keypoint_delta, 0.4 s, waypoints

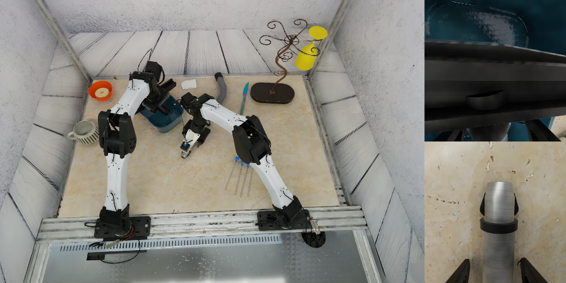R -72 942 515, -23 96 -16, -88 -14 45, 54. L -229 896 684, 4 96 29, 61 -25 75, 61. Camera 968, 1 88 48, 100 -1 0

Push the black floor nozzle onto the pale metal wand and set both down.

R498504500495500504504501502 L501508498495505491499499498
